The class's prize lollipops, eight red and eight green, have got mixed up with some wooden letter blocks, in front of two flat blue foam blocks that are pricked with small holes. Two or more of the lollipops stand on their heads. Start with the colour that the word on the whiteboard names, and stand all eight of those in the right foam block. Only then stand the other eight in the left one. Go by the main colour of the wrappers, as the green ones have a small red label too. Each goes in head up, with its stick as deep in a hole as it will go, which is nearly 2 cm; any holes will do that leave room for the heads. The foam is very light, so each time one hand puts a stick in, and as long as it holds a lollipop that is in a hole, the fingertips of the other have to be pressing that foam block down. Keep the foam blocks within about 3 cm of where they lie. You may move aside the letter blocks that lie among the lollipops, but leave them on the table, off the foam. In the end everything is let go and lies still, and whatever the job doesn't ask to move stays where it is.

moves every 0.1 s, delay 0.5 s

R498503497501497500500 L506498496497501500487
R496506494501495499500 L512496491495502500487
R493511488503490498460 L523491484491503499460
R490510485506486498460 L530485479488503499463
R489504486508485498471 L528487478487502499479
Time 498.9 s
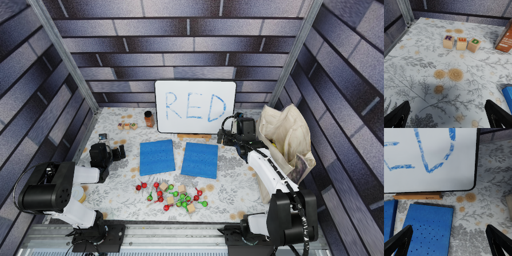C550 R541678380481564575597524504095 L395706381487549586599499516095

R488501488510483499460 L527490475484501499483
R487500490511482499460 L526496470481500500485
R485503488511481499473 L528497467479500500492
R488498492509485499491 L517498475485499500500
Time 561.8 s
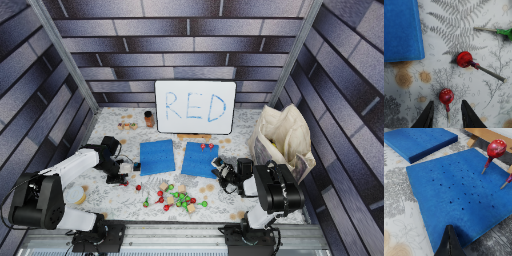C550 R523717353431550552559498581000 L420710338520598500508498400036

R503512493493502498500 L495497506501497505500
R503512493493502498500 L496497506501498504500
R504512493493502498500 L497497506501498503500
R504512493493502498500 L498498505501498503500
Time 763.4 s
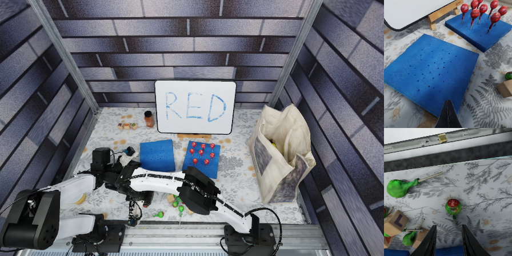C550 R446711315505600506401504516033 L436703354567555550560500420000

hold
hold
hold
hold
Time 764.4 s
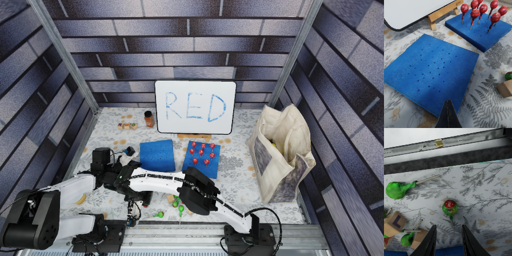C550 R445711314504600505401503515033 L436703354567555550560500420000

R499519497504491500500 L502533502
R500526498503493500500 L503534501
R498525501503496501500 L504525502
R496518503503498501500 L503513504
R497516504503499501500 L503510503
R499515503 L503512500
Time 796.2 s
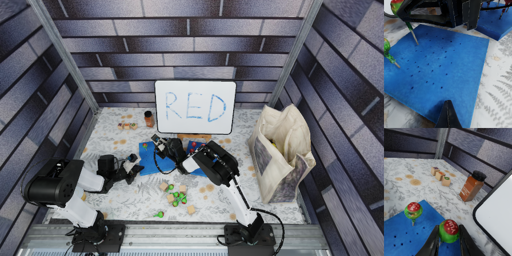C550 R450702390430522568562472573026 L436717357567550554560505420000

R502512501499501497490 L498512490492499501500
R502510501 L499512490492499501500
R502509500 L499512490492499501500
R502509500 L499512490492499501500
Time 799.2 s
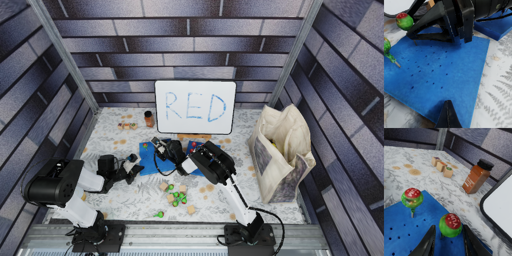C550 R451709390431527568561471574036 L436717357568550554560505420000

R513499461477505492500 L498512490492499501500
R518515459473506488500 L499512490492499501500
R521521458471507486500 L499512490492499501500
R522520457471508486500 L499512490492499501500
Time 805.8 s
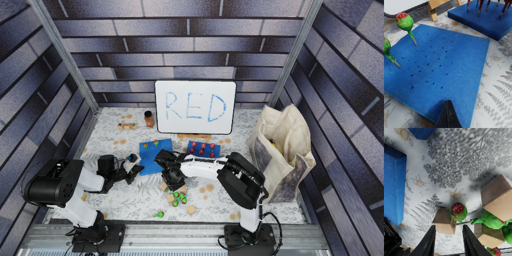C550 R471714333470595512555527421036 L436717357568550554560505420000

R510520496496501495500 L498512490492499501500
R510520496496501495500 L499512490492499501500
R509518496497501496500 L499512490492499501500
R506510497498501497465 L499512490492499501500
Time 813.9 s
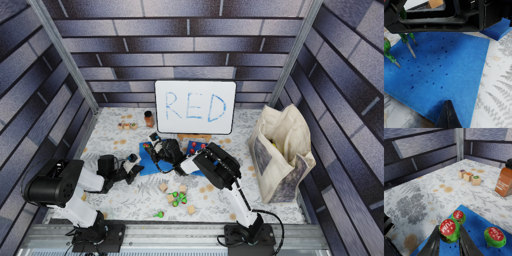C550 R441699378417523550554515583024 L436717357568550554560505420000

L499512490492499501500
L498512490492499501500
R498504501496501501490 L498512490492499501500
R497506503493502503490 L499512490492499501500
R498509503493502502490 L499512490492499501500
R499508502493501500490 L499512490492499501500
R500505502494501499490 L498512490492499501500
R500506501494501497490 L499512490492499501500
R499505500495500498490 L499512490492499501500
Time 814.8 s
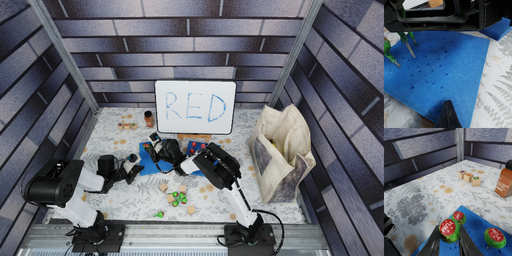C550 R441699378417523550554515583024 L436717357568550554560505420000

R500506500495500497490 L499512490492499501500
R500507499495500497490 L498512490492499501500
R500507499495500497490 L498512490492499501500
R500508499495500497490 L499512490492499501500
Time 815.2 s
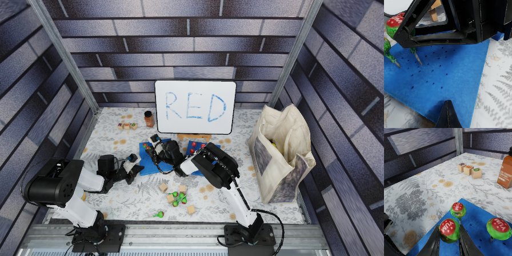C550 R441703377417527550555519581024 L436717357568550554560505420000

R499510500495500497490 L499512490492499501500
R499511500495500497490 L499512490492499501500
R498513501495500498490 L498512490492499501500
R498515501496500498490 L499512490492499501500
R498517502496500498490 L499512490492499501500
R498518501497500497490 L499512490492499501500
R498519501498500496490 L498512490492499501500
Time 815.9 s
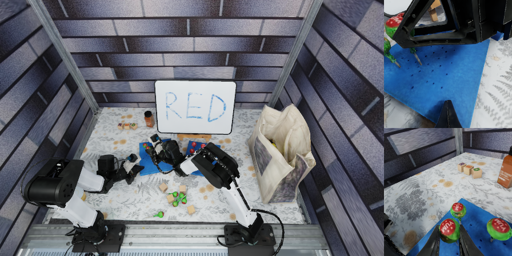C550 R441703378417527550555520581024 L436717357568550554560505420000

R499517501499500496490 L498512490492499501500
R498512502500500497490 L499512490492499501500
R498507502 L499512490492499501500
R499506502 L499512490492499501500
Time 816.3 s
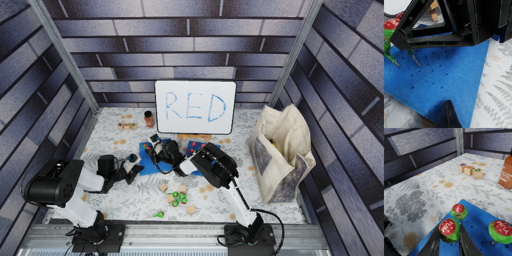C550 R440704378417526549554520582024 L436717357568550554560505420000

R499506502 L498512490492499501500
R499506502 L498512490492499501500
R499506502 L499512490492499501500
R500506502 L499512490492499501500
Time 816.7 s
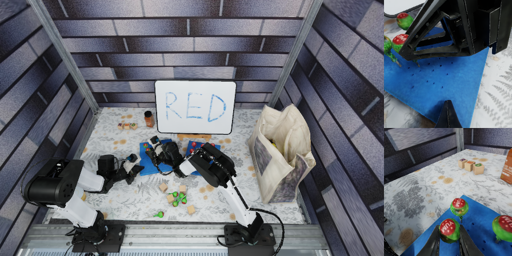C550 R440708378417527549554519582024 L436717357568550554560505420000

R500506501 L499512490492499501500
R501506500 L498512490492499501500
R501505500 L499512490492499501500
R501505500 L499512490492499501500
R501505499 L499512490492499501500
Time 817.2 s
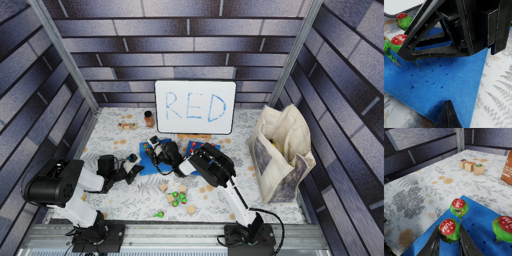C550 R440708378417527548554519582024 L436717357568550554560505420000

R501505499 L498512490492499501500
R502505499 L499512490492499501500
R502505500 L499512490492499501500
R502505499499500499514 L499512490492499501500
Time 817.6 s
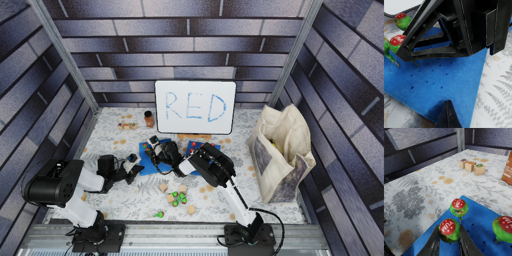C550 R440708378417527548554519582024 L436717357568550554560505420000

R501505499499500499512 L498512490492499501500
R501505499499500499510 L498512490492499501500
R499492500 L499512490492499501500
R497477502504500505500 L499512490492499501500
R497475502505500506500 L499512490492499501500
R501474500505500506500 L499512490492499501500
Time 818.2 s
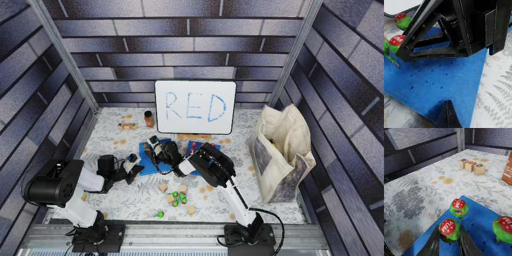C550 R440710378417529548554519582030 L436717357568550554560505420000

R505472498505500506500 L499512490492499501500
R513468492503501505500 L499512490492499501500
R518463488502502505500 L498512490492499501500
R522463484499506504500 L498512490492499501500
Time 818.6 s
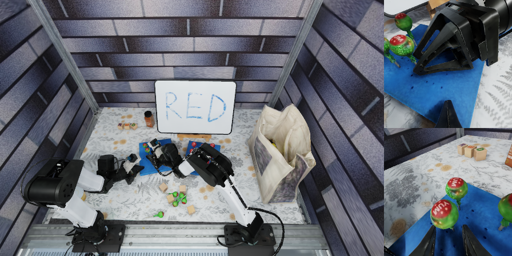C550 R441715377419535547555519581035 L436717357568550554560505420000

R522465483496510504500 L498512490492499501500
R520476482491515502500 L499512490492499501500
R517488478486518499500 L499512490492499501500
R516498476482520497500 L499512490492499501500
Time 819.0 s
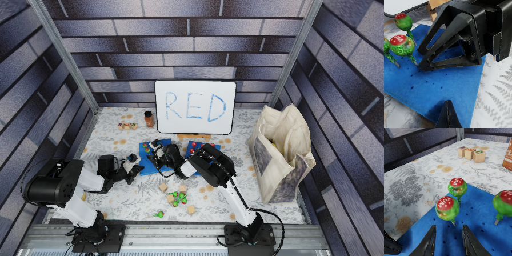C550 R444713375419534547555519581035 L436717357568550554560505420000

R519504476481522496500 L499512490492499501500
R524506478480523496500 L499512490492499501500
R526508478480524495500 L499512490492499501500
R527508478480524495500 L498512490492499501500
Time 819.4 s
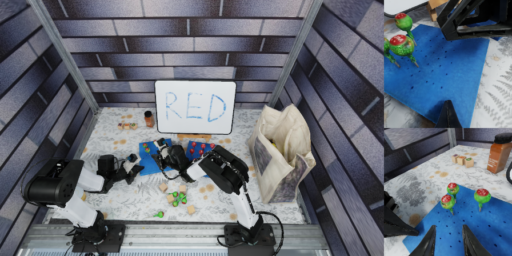C550 R451703370423534554562522575035 L436717357568550554560505420000

R527507477480525494500 L498512490492499501500
R528507476480525494500 L498512490492499501500
R526503477481525495500 L499512490492499501500
R525500477481525496500 L499512490492499501500
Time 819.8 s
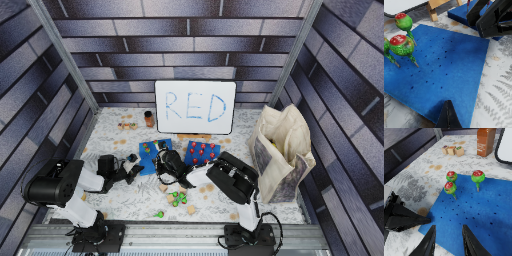C550 R455702361434545561575531558035 L436717357568550554560505420000

R526499477482525495500 L499512490492499501500
R527499476482525495500 L499512490492499501500
R528499475482525494500 L499512490492499501500
R530499473482525494500 L499512490492499501500
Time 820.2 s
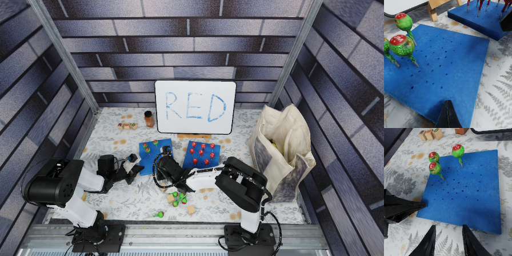C550 R461704353450560563587535535035 L436717357568550554560505420000

R530499473482525494500 L498512490492499501500
R531499472482525493500 L498512490492499501500
R531499471482525493500 L499512490492499501500
R531500470482524492500 L499512490492499501500
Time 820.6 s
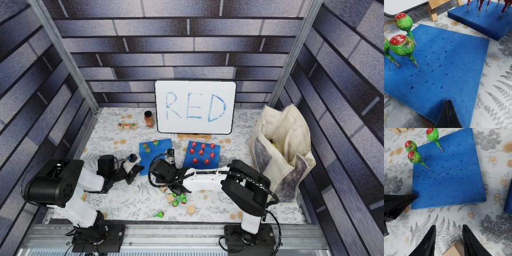C550 R466704346466572560593536509035 L436717357568550554560505420000

R531503467480523491500 L499512490492499501500
R531506467480522491500 L498512490492499501500
R529507468481520491500 L499512490492499501500
R526509472484517491500 L499512490492499501500
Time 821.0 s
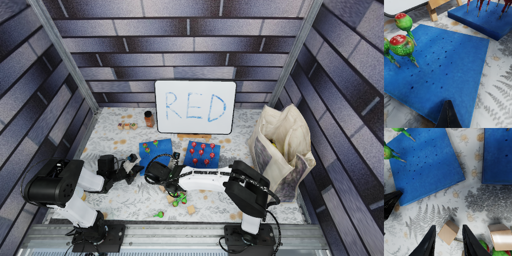C550 R471704339481583553593533483035 L436717357568550554560505420000

R523507475486514491500 L499512490492499501500
R519505478488512492500 L498512490492499501500
R517503480489510493500 L498512490492499501500
R516503482490509493500 L499512490492499501500
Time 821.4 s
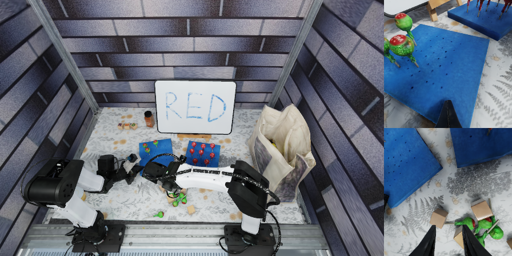C550 R477702332492590542587526459035 L436717357568550554560505420000

R515503483491508493500 L499512490492499501500
R514502484491507493500 L499512490492499501500
R514502484491507493500 L499512490492499501500
R513502487493506493500 L499512490492499501500
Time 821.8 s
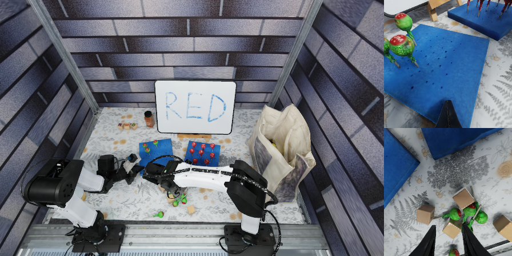C550 R481703327500595532582519445035 L436717357568550554560505420000

R512502489494504493500 L499512490492499501500
R511502492496503494500 L498512490492499501500
R510502493496502494500 L498512490492499501500
R510501494497502494500 L498512490492499501500
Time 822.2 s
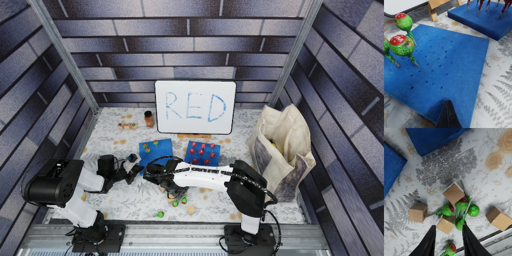C550 R482703323503597526578514439035 L436717357568550554560505420000

R510501494497501494500 L499512490492499501500
R509501495498501494500 L499512490492499501500
R507501496498500496500 L499512490492499501500
R504500497 L499512490492499501500
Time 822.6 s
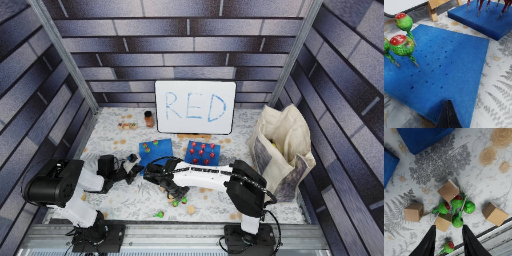C550 R483703322504597523576512436035 L436717357568550554560505420000

R502500498 L499512490492499501500
L499512490492499501500
L498512490492499501500
L498512490492499501500
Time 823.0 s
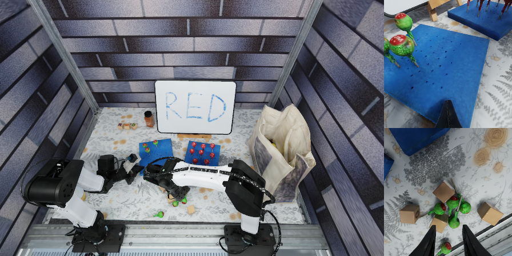C550 R484703321508598521575508435035 L436717357568550554560505420000

L499512490492499501500
L499512490492499501500
R499500500498478496500 L499512490492499501500
R499500500496455491500 L498512490493499501500
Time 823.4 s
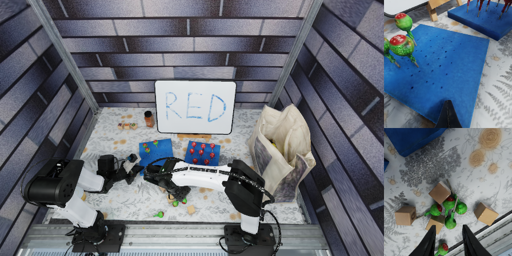C550 R486703320510598520576506435035 L436717357568550554560505420000

R499500500494437488500 L499512490492499501500
R499500500493427486500 L499512490492499501500
R500500501493422485500 L499512490492499501500
R500500501493419484500 L498512490492499501500
R500500501493418484500 L498512490492499501500
R499500501493418484500 L499512490492499501500
R499500501493418484500 L499512490492499501500
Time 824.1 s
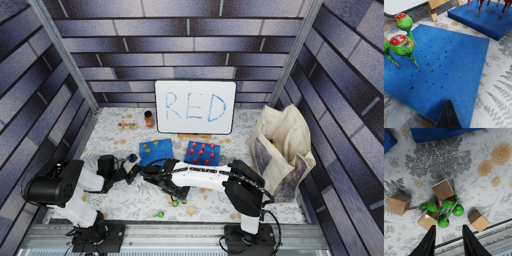C550 R486703320509598519595498467035 L436717357568550554560505420000

R499500501493417484500 L499512490492499501500
R499500501493417484500 L499512490492499501500
R499500501493417484500 L499512490492499501500
R498501502493439489500 L499512490492499501500
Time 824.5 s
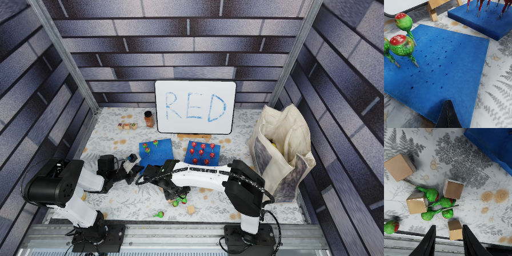C550 R486703321509598518590484541035 L436717357568550554560505420000

R496502503492460493500 L498512490492499501500
R492505506488477497500 L498512490492499501500
R489508507483485498500 L498512490492499501500
R489510509479489499500 L499512490492499501500
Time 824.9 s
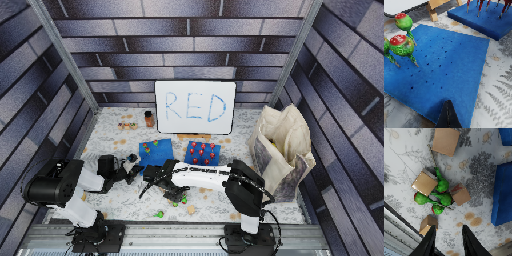C550 R486703322510598517532481593035 L436717357568550554560505420000

R490510506478491499500 L499512490492499501500
R493507501480492500500 L499512490492499501500
R495505498482493500500 L499512490492499501500
R497504497484494500500 L499512490492499501500
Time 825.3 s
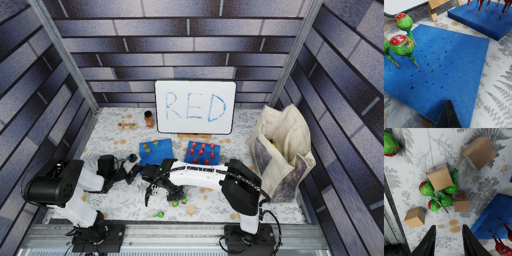C550 R484704323511599513490488599035 L436717357568550554560505420000

R497504498484494500500 L499512490492499501500
R498504499485495499500 L498512490492499501500
R499504499486496499500 L498512490492499501500
R499503498487497499500 L499512490492499501500
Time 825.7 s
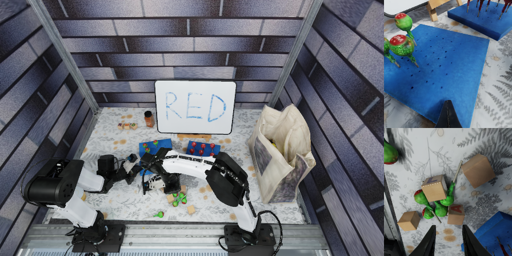C550 R480707327512599497483505598035 L436717357568550554560505420000

R502502496490498500500 L499512490492499501500
R503501496492499500500 L499512490492499501500
R504500496494499500500 L498512490492499501500
R504500497495500500500 L499512490492499501500
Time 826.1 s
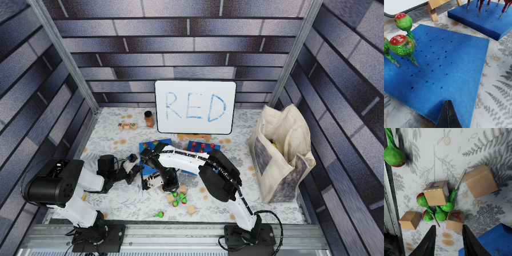C550 R477708328513598486478517596035 L436717357568550554560505420000

R503500498496500500500 L499512490492499501500
R503501499496500500500 L499512490492499501500
R502501499497500500500 L498512490492499501500
L498512490492499501500
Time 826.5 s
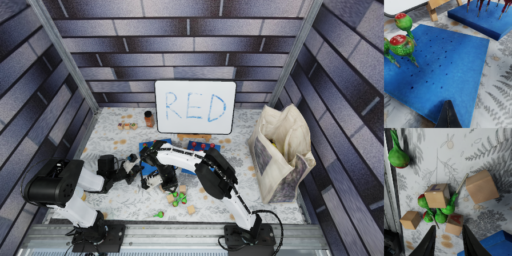C550 R477709328514597480476523594035 L436717357568550554560505420000

L499512490492499501500
L499512490492499501500
L499512490492499501500
L499512490492499501500
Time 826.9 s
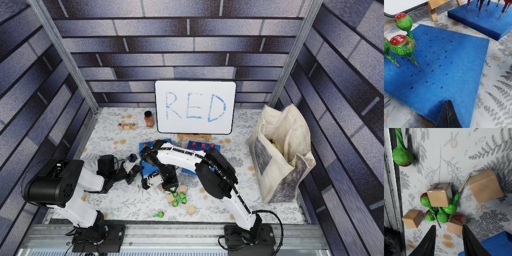C550 R477709327514596478476525594035 L436717357568550554560505420000

L499512490492499501500
R501503500499502505500 L498512490492499501500
R502506500497503509500 L498512490492499501500
R503514499497503511500 L498512490492499501500
